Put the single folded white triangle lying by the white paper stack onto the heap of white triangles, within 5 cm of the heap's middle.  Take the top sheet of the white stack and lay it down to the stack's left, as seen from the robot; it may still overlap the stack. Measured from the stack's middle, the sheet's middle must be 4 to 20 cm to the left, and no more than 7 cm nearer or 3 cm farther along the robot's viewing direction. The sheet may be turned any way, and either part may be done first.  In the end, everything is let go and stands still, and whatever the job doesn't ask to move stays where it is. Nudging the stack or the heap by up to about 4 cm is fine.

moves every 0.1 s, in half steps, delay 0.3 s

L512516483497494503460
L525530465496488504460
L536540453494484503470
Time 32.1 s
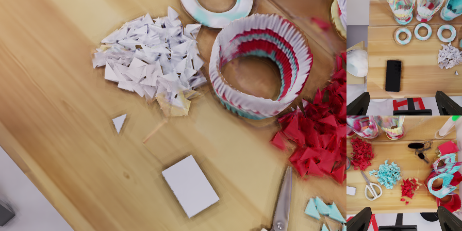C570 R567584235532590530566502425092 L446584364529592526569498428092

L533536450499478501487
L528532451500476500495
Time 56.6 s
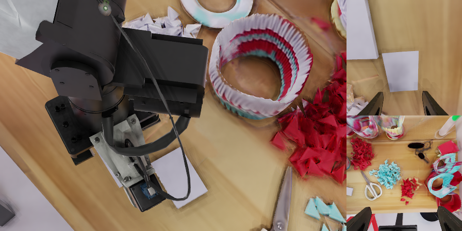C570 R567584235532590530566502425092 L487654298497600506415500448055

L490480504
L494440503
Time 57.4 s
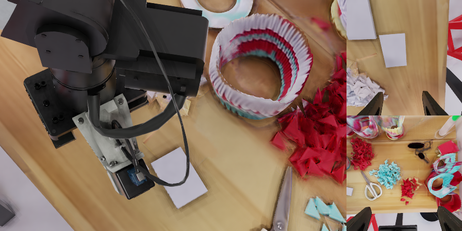C570 R567584235532590530566502425092 L484639299493600506415497448055

L507494499
L507494499
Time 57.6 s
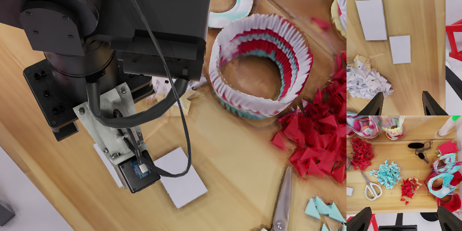C570 R567584235532590530566502425092 L485636299496600506414500448055

L509496497
L506500497
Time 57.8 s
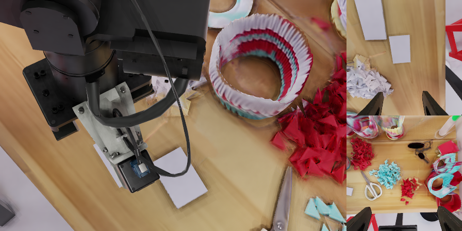C570 R567584235532590530566502425092 L485636299496600506414500448055

L501504499
L500506497
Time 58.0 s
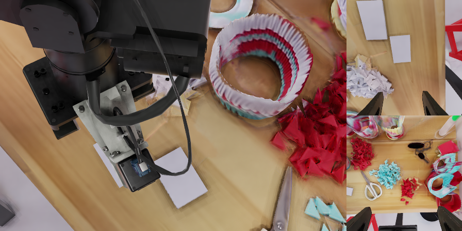C570 R567584235532590530566502425092 L486635299497600506414500449055

L499506499
L500506497
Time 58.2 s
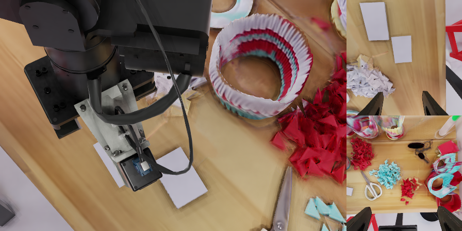C570 R567584235532590530566502425092 L486634299497600506414501449055

L500502497
hold
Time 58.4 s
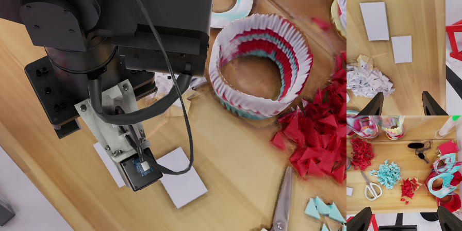C570 R567584235532590530566502425092 L486634299497600506414500449055

hold
hold
